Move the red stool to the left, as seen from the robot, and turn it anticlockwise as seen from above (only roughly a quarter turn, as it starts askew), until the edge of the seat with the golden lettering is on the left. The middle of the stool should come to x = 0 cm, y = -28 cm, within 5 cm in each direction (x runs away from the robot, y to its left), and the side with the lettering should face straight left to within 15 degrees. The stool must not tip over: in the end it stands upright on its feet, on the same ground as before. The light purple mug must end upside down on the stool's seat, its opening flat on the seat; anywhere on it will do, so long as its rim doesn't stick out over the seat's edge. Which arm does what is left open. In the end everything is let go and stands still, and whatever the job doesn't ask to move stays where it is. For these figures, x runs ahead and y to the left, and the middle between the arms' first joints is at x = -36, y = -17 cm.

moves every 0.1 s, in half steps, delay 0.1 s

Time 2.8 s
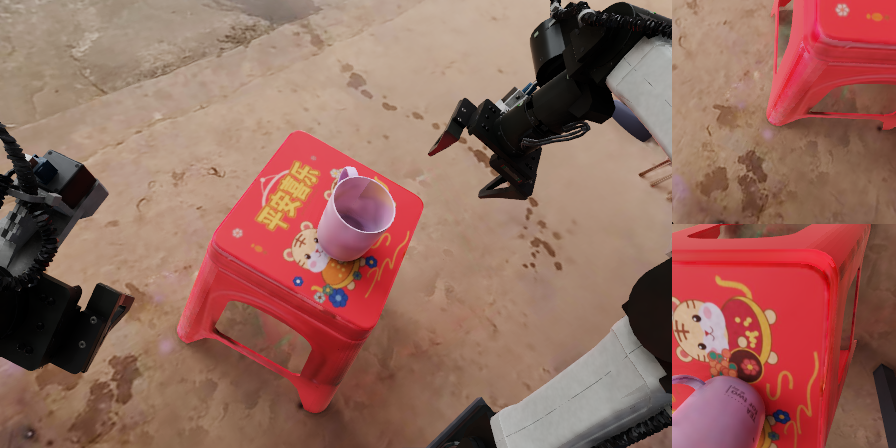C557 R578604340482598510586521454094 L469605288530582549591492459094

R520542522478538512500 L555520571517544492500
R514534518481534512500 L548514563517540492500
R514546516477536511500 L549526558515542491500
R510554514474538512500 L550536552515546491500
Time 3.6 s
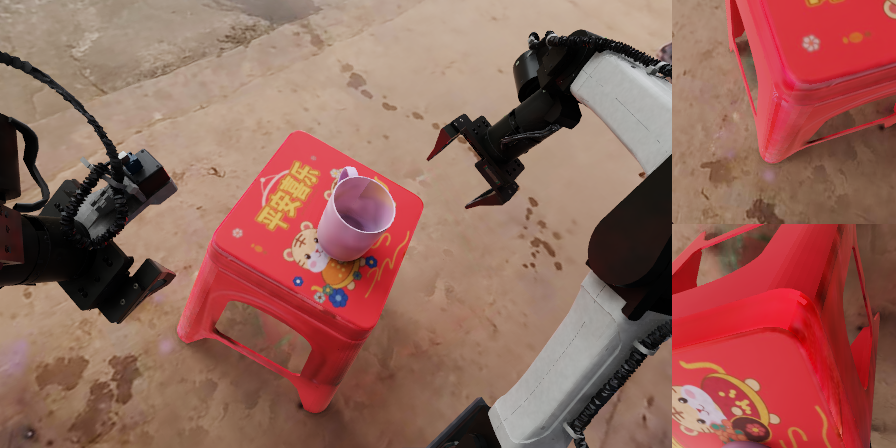C557 R584619347476597499566516427094 L478619304547577542572494431094

R506554509477534511500 L547540531510542487500
R506550506477534511500 L549540523507542488500
R506546509478532510500 L547536522506538487500
R507546504478530510500 L548538513501536487500
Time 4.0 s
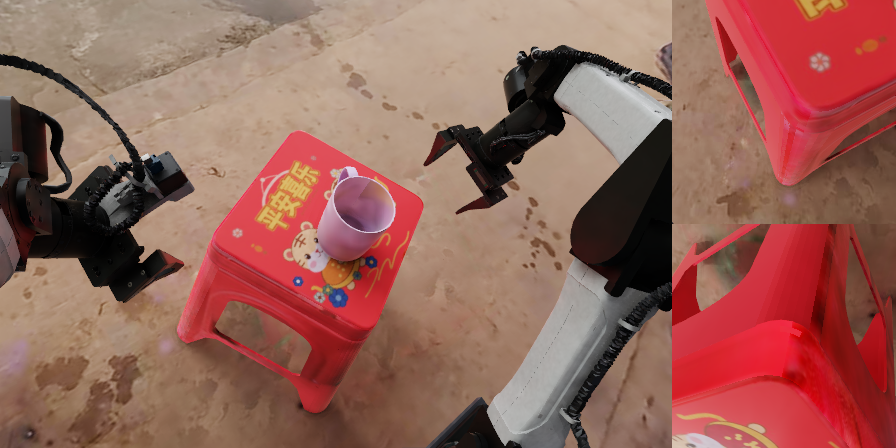C557 R587628350472596494553510416094 L480627313554575539557500418094

R503538502479528511500 L546534502500532486500
R502530501482526510500 L541526502500530486500
R501526498482522510500 L540522496498526485500
R500522496483518508500 L538518495497522486500
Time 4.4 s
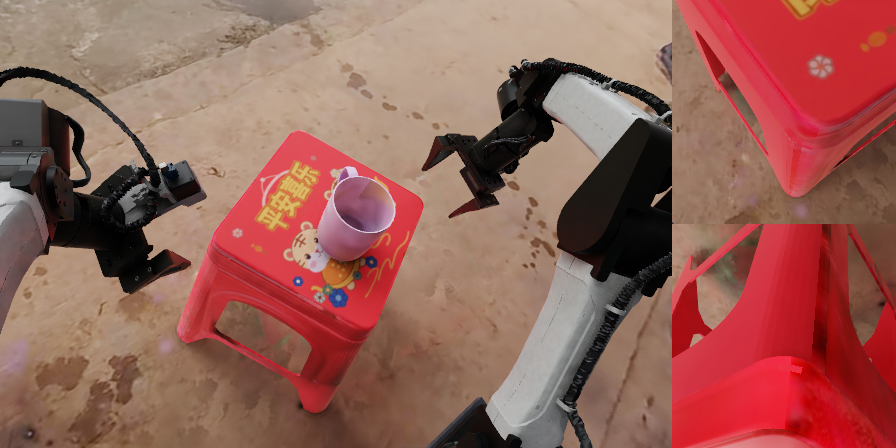C557 R588633352470595492544507410094 L482632316558574534548502412094

R499520494483516508500 L539514491495520485500
R497518489483514508500 L537512490495518485500
R497518486483514508500 L536514492495516485500
R498518485483514508500 L535516489493516484500
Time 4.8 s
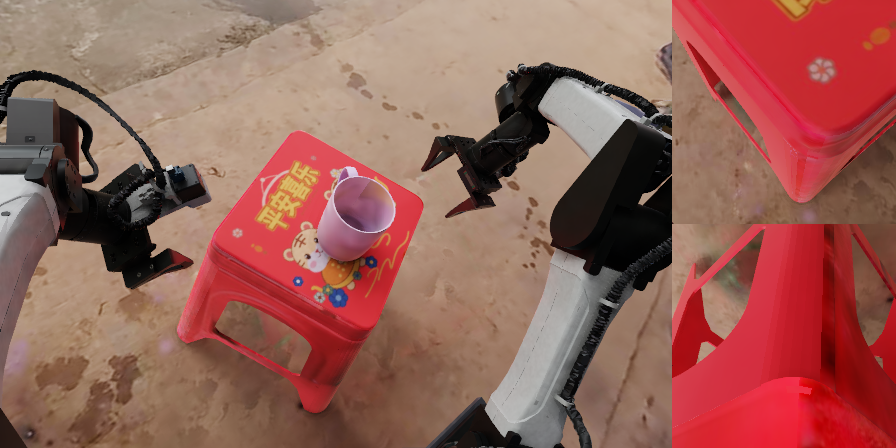C557 R589636353468595492539505408094 L484635318561573531542504409094

R497516486483512508500 L534516491492514486500
R497512486484510507500 L532510487492512486500
R495508485486508508500 L532506482492510486500
R493504481486506508500 L530502481492508486500
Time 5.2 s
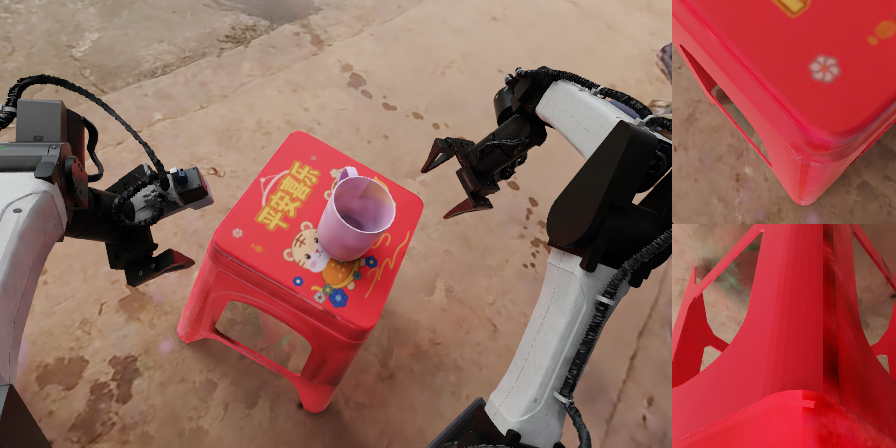C557 R589638354468594492536504407094 L484637318562573529539504408094

R494504480486506508500 L529500483492508486500
R494504480487506506500 L529500483492506486500
R494506480485506505500 L528500485492506486500
R494506480485504505500 L528500485492506486500
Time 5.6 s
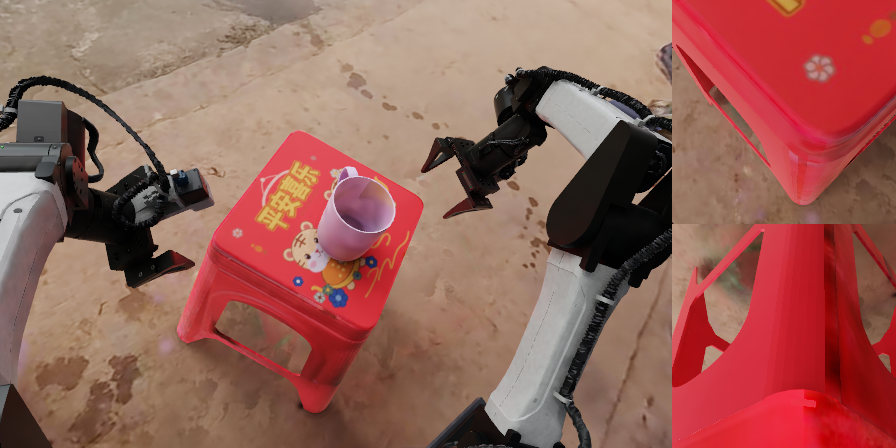C557 R589638354467594492535504406094 L485637318562573529538504408094

R494506480487504506500 L528500485492506486500
R494504480487504506500 L528500485492506486500
R494506480487504506500 L528500485492506486500
R494506480486504508500 L528500485492506486500
R494506480487504506500 L526500488494506487500
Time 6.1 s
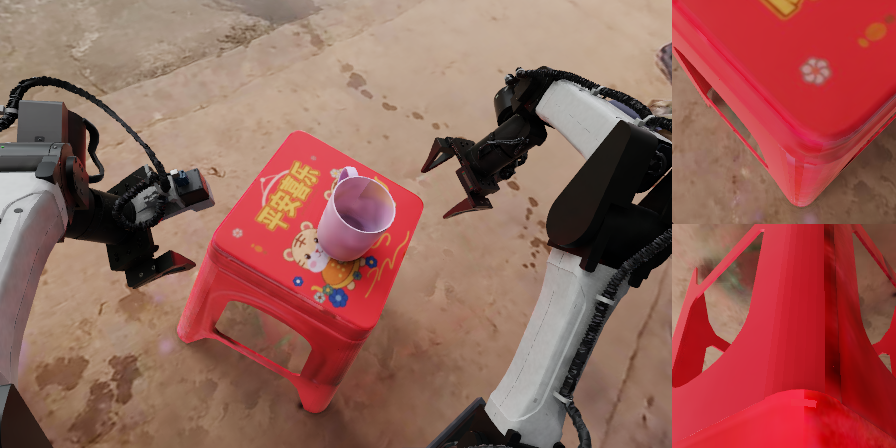C557 R589638354467594492535504406094 L485637318563573528538503407094

R494506480487504506500 L518502490495504490500
R494506480487504506500 L509502494497502493500
R494506480487504506500 L502500497
R494506480487504506500
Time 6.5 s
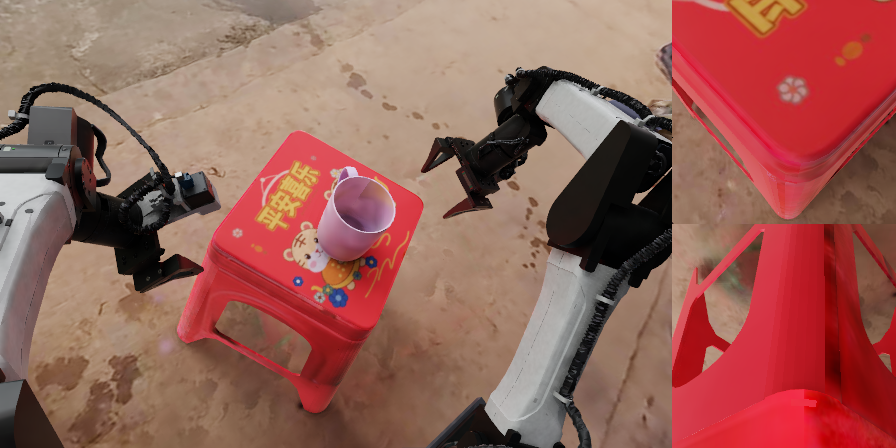C557 R589638354467594492535504406094 L488637316567570525536499407094

R494504480487504506500
R495502481488504504500
R497498486491502504500
R496496491493502503500
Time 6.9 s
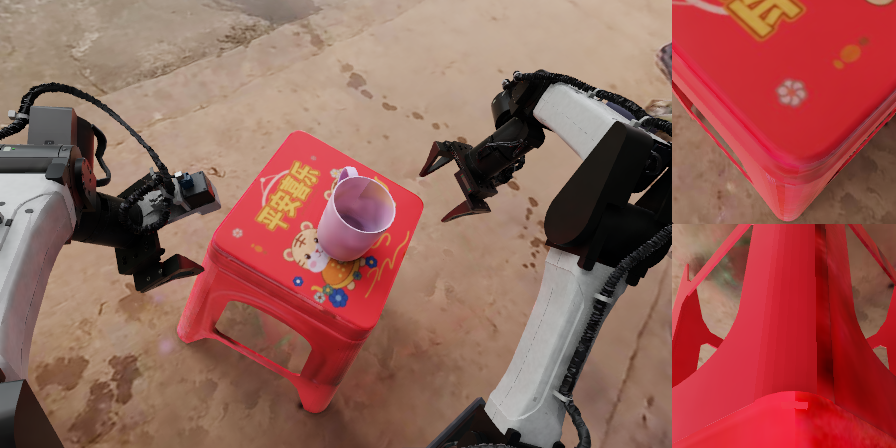C557 R589639353466593489533501406094 L488637316567570525536499407094

R498496492
R498498492
R498498492
R498498492
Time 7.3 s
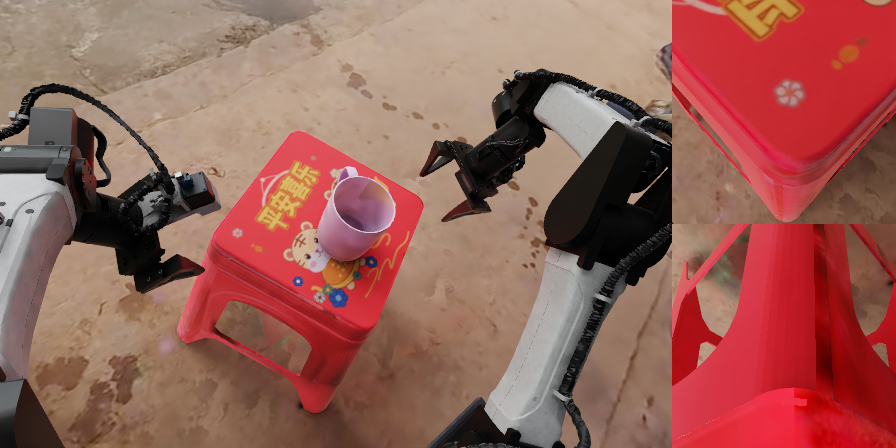C557 R589639353465593489533501406094 L488637316567570525536498407094

R498498492
R498498492
R500516493 L505518503498500503500
R503534495 L511536505497502508500
R503556495497498501500 L519556507495504511500
R502570497 L527570510495504516500
R492564495 L530562516498502518500
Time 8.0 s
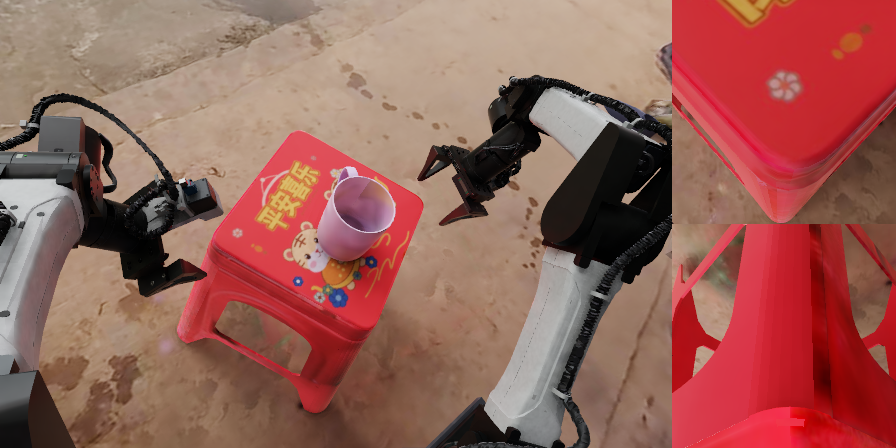C557 R589644352464593487533499405094 L491643316567571521534495406094

R481554493 L528550520501500517500
R472532497 L526528523504498512500
R466516498 L526518523503496507500
R459502505507498500500 L525514520501496503500
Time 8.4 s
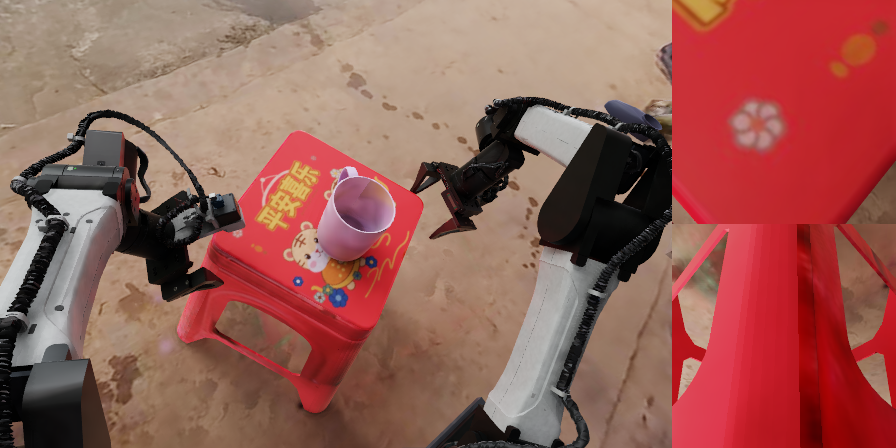C557 R588652349464592485532497405094 L497648317566573519531496405094

R456494506509498501500 L527512517502496501500
R460484508511498502500 L530508516503496499500
R464478508512500500500 L531504515502496497500
R466470509512500503500 L534504509500498496500
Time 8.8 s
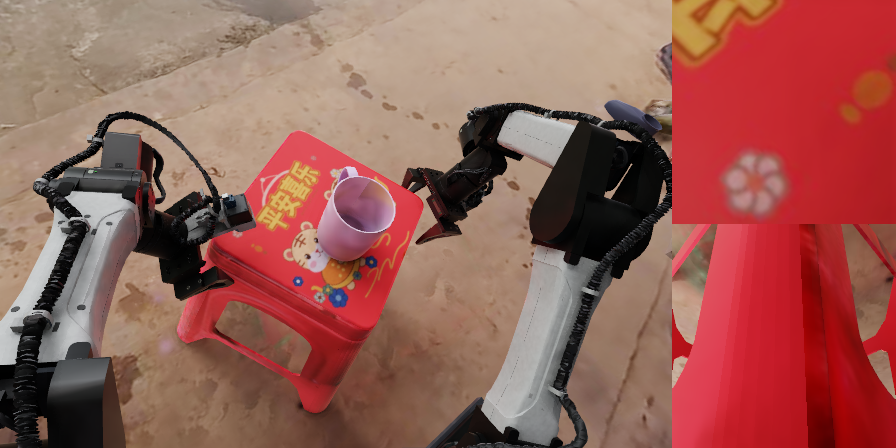C557 R583655348463592484533496406094 L500649318566573519532496405094

R463464510512498503500 L538504503499500494500
R462462512510498506500 L546504498498502492500
R461462506509498508500 L553504495498506492500
R458464502506496509500 L561504489495508492500
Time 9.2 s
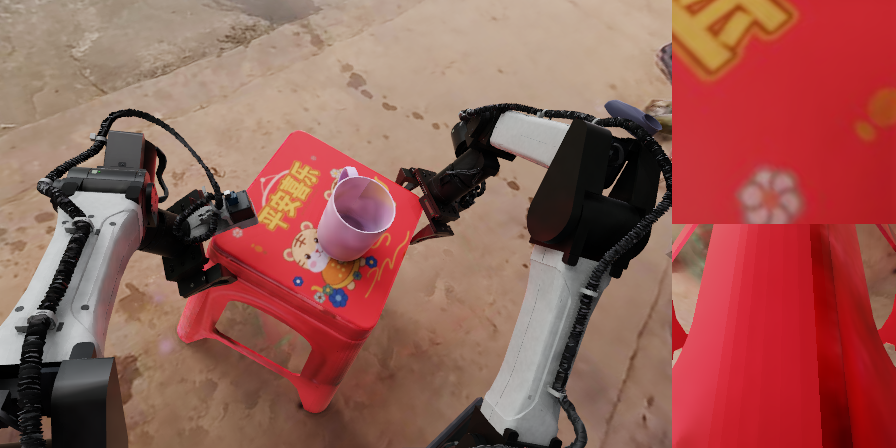C557 R579655348462591484533497406094 L500649319566572520534495406094

R458464500505496510500 L569502484494510494500
R449464499504494512500 L572502474491508499500
R438464497502490515500 L577502467487508506500
R429462496502488515500 L574502456485506512500
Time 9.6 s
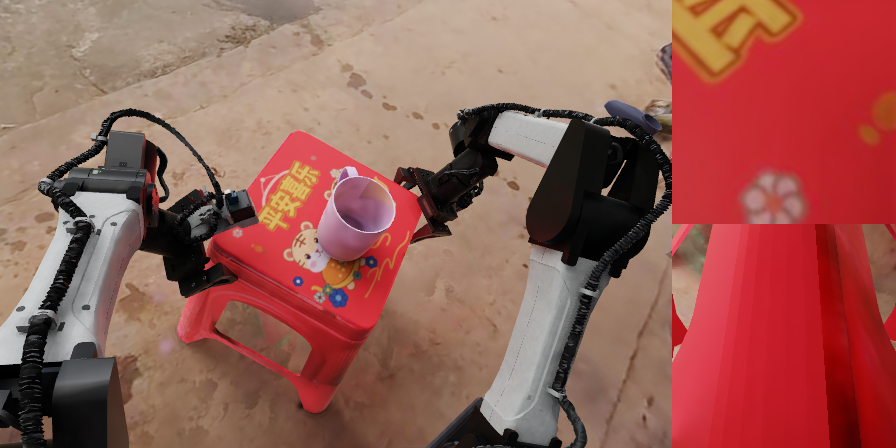C557 R578655348461591484533498406094 L500649319566573520535495406094

R420462495502484515500 L571498445482504517500
R413464496501480517500 L566498435482500514500
R406464496501476517500 L562496426480498509500
R399464492500474519500 L561496425483496501500
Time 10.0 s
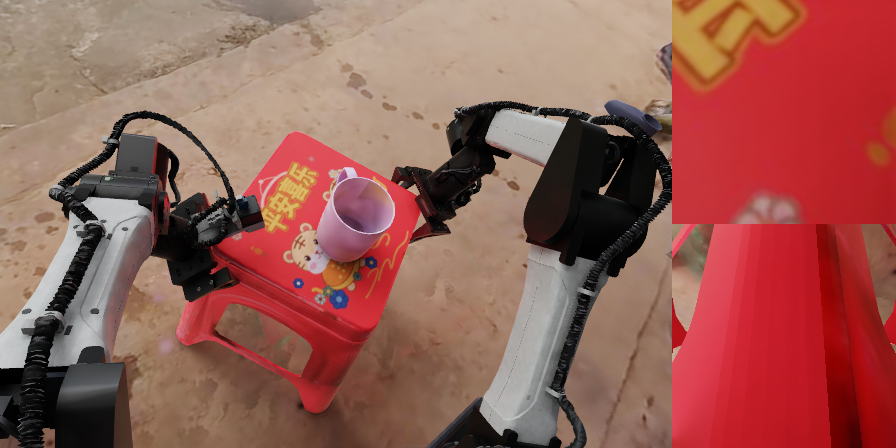C557 R577655348463592484537498407094 L500650317558579522539497408094

R397466488496474521500 L558490430488496497500
R396468482494476522500 L556484436493494496500
R397470476491476523500 L556478443495494492500
R397472472488478523500 L555472449500494493500
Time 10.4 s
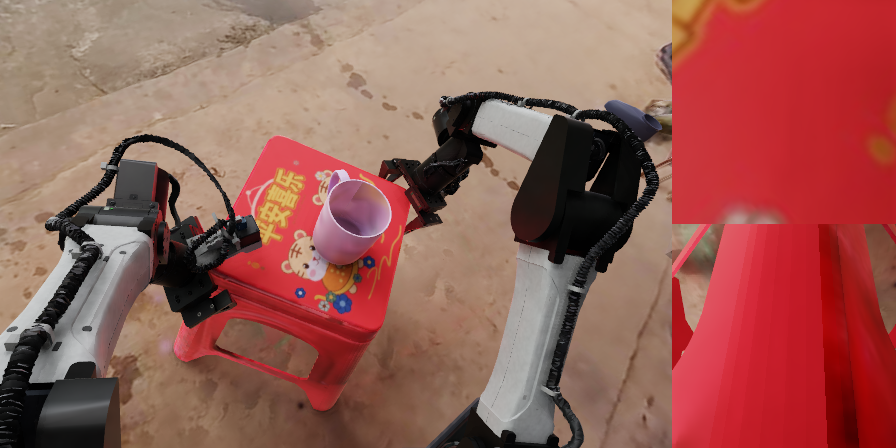C557 R571653351467593483548502412094 L499653307553582521548492413094

R398474467486478522500 L552468457503494492500
R398474463485478521500 L550464461505494492500
R397476462483478520500 L548460464508494491500
R396478459482476522500 L545456469510492492500
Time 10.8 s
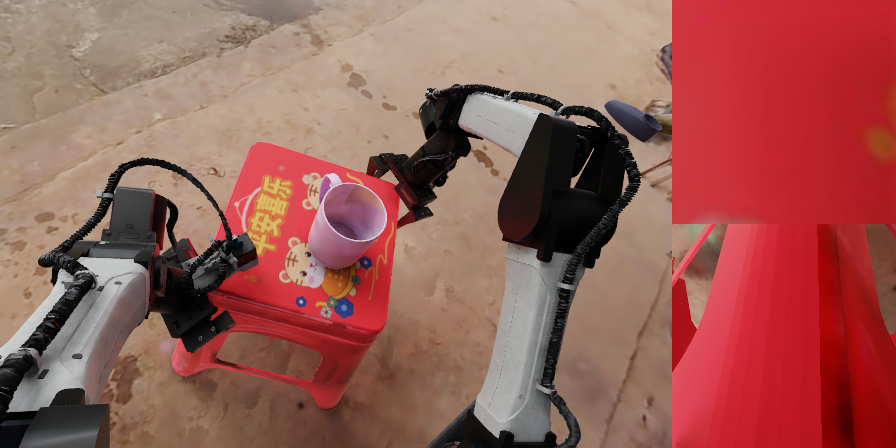C557 R566653352468593482555502416094 L499654301550583523554490417094

R396478455480478521500 L544452475514492492500
R397480453481478519500 L542450481516492493500
R398480451481478519500 L539448486519492493500
R398482448478478520500 L538446488519490493500
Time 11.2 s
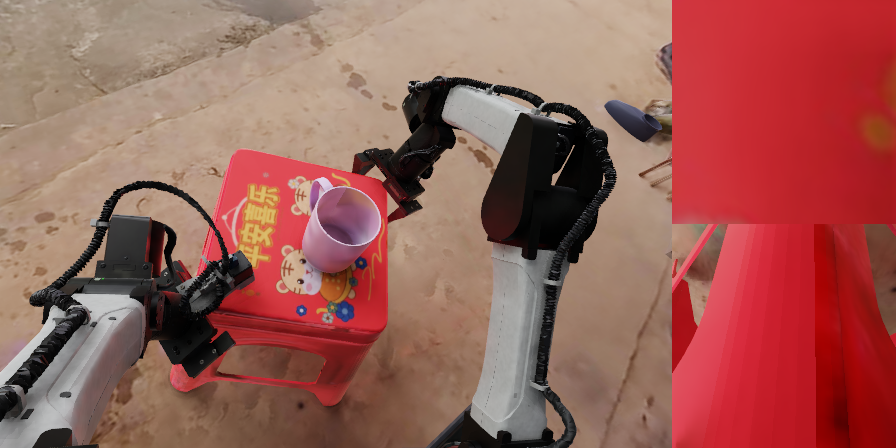C557 R560652352469593479562503422094 L499655293548584525561488422094

R400482445477478519500 L537446490520490494500
R400482441477476519500 L535444493520490494500
R401484439476476516500 L533444497522490495500
R402484437476476516500 L529442502524490496500
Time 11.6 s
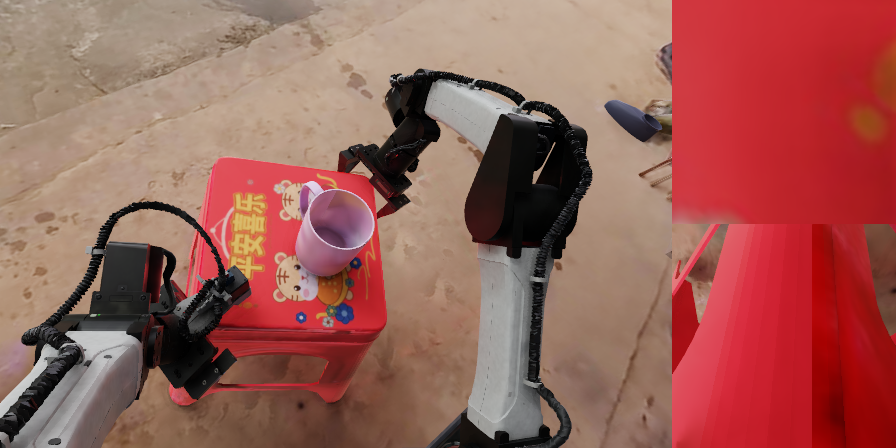C557 R554652353471593477569504428094 L499655287546585528568487428094

R404484435474476515500 L527440505526490495500
R406486432474476515500 L526440507528488496500
R407486430474476515500 L524438510530488497500
R409486427473476514500 L524436515530488497500
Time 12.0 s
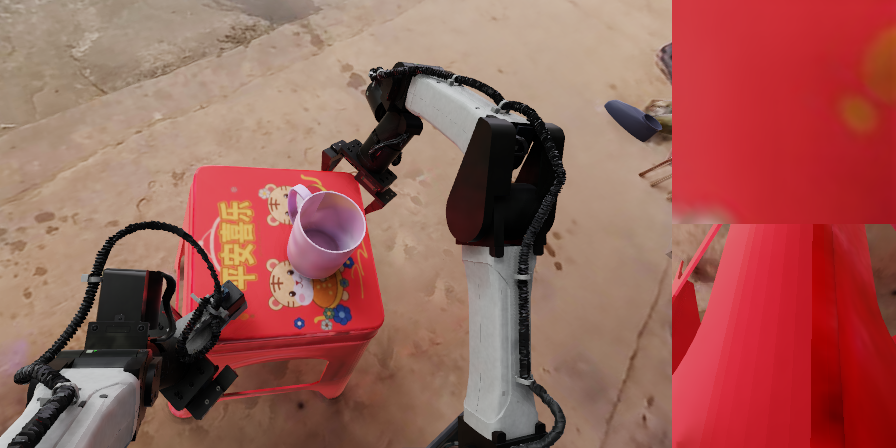C557 R547652353473593475576504435094 L499655282543585531574487434094

R409486427474478512500 L522436518532488498500
R410488425472478511500 L520434522534486498500
R411488424473476509500 L517432525537486497500
R412490422474476508500 L516430527539486498500
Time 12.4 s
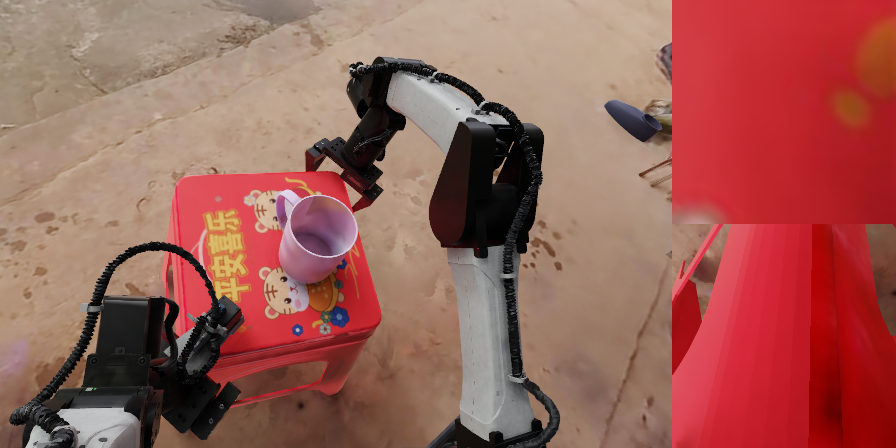C557 R540652352475593472581505442094 L499655276540585533579486441094

R415490421477476507500 L516428531540484499500
R416492420478476505500 L514428535543484499500
R417492421479476503500 L514426539543484499500
R419492422482476503500 L512422545546484498500
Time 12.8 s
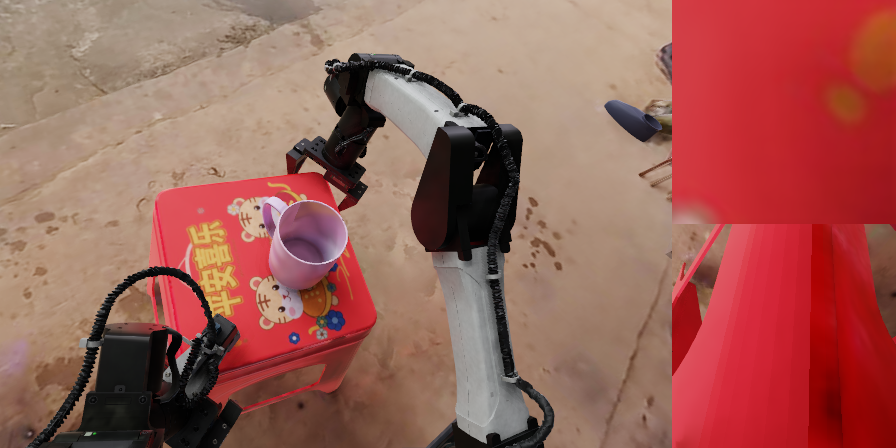C557 R533652350478593471586505450094 L500655271536586537585487448094

R419492422483476501500 L511420547548484499500
R421494418483474501500 L511418547549482500500
R419494419486474500500 L510416549550482498500
R420496420486474500500 L511416551550480498500
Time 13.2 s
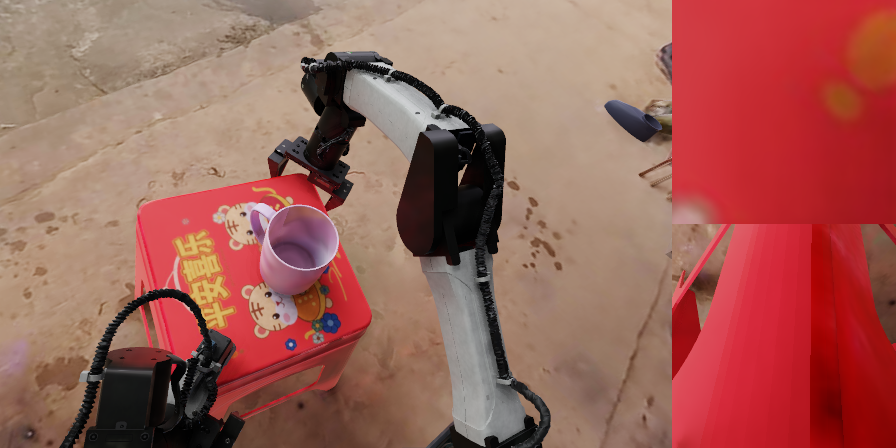C557 R527652348483595473590504458094 L500655266532585541589488456094

R420496420487474502500 L508414555552480499500
R419496419487472502500 L507414556552480499500
R414498418487472502500 L506412555552480499500
R414498418489472503500 L505410557552478499500
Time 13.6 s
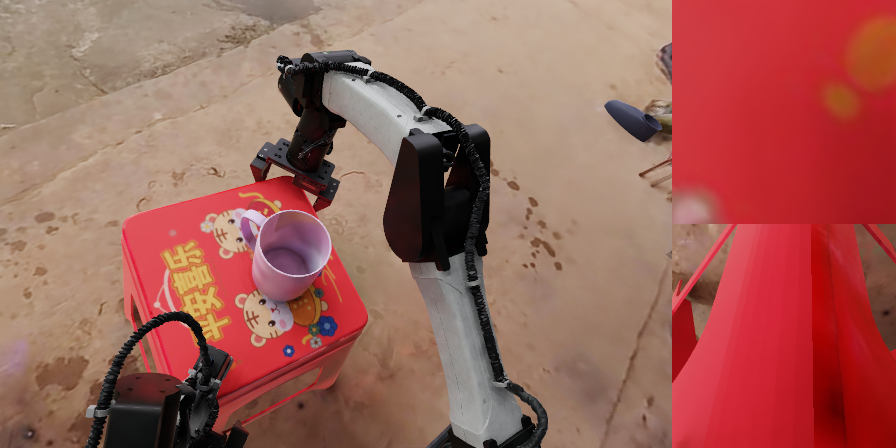C557 R522652347488596475594503466094 L500655263528584546593489464094

R415498417489472503500 L505410557552478499500
R420500417489474503500 L505408560555478499500
R423500419489476503500 L505406564555480499500
R431500422486478503500 L504406569555482499500
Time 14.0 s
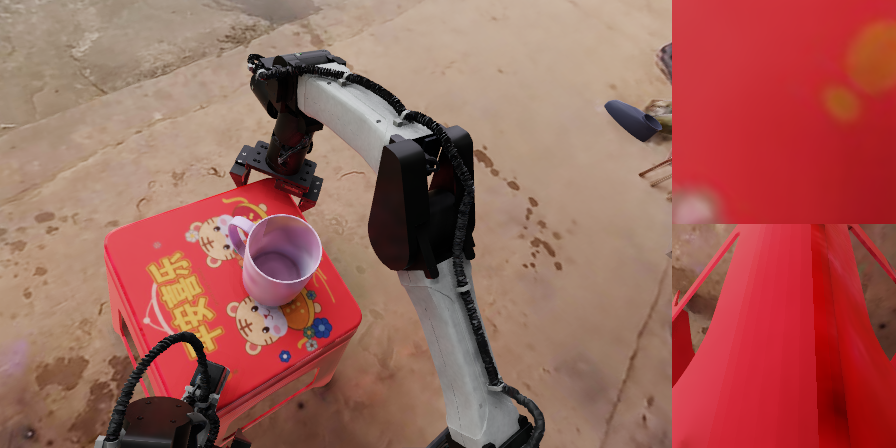C557 R515652344494598480597501476094 L500654259522584550596491473094

R434500421485480505500 L503406570555484499500
R435500422485480505500 L503406570555484499500
R435502422485480505500 L504406569555486499500
R436502421484482507500 L504406569552488499500
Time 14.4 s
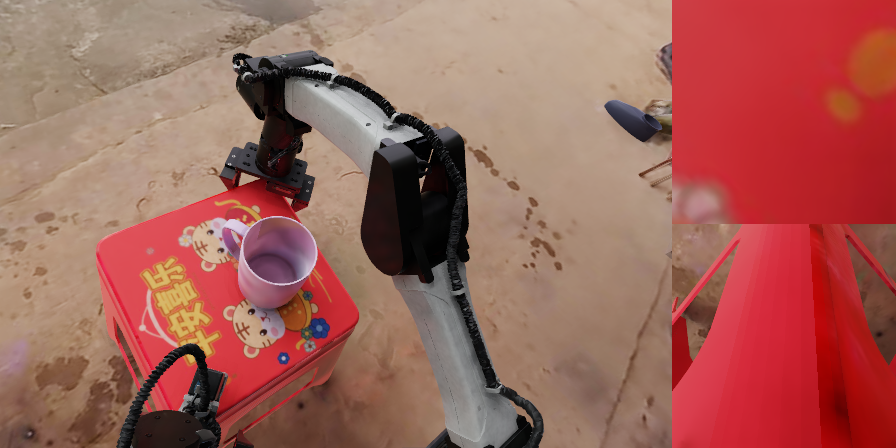C557 R512652344496598482598501480094 L501654259519582553597492478094

R436502421484482507500 L503406568552488499500
R435502419484482507500 L503406568550488498500
R435502419481482507500 L504408566550488498500
R439502420481482507500 L503408568550490498500
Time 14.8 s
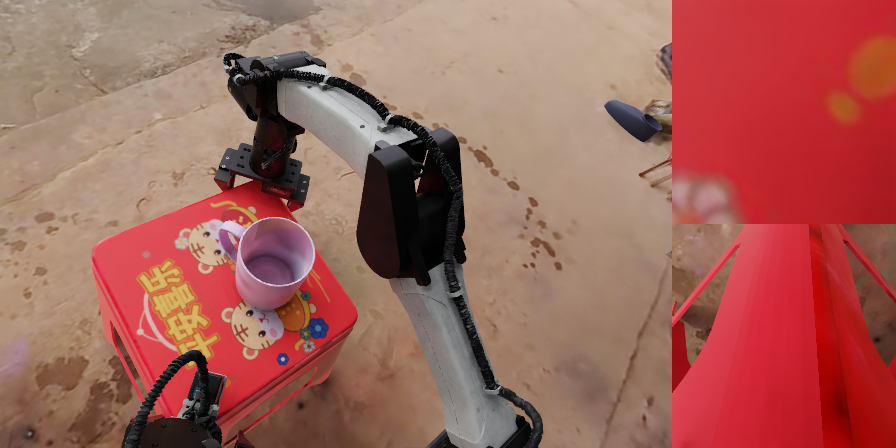C557 R511652344497599484598500483094 L500654258517582555598492480094

R442502422481484507500 L504410569550492498500
R447502422479486508500 L505410571550494498500
R449502423479488508500 L505410571549494500500
R449502423479488508500 L505410571549494500500
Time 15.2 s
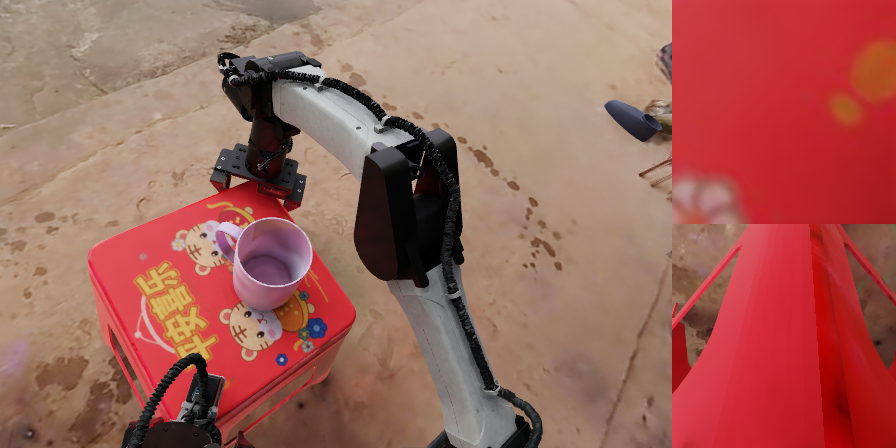C557 R509652343497599485599500484094 L500654258516582555598492482094

R449502423479488508500 L505410571549494500500
R449502423479488508500 L505410571549496500500
R449502423479488508500 L505410571550496498500
R449502423479488508500 L505410571549496497500
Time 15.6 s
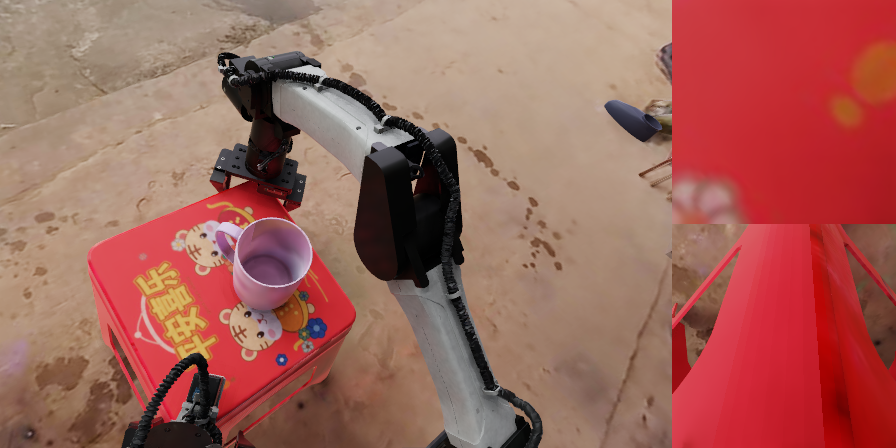C557 R509652343497599485599500484094 L500654258516582555598493482094

R449502423479488508500 L505410571549496497500
R449502423479488508500 L505410571550496498500
R449502423479488508500 L505410571549496500500
R449502423479488508500 L505410571548496499500
R449502423479488508500 L505410571548496499500
R449502423479488508500 L505410571549496497500
R449502423479488508500 L505410571550496498500
R449502423479488508500 L505410571548496499500
R449502423479488508500 L505410571548496499500
R449502423479488508500 L505410571550496498500
R449502423479488508500 L505410571548496499500
R450502422479488508500 L505410571548496499500
R449502423479488508500 L505410571549496497500
R449502423479488508500 L505410571550496498500
R449502423479488508500 L505410571548496499500
R449502423479488508500 L505410571549496500500
R462500451488490504500 L492422551543496503500
R476498478499494502500 L480434532536494506500
R477498481 L480436532535494505500
R487496506508498498500 L469454516528492508500
R501494533519500495500 L461472499517492511500
R502494534519500495500 L462474497517490511500
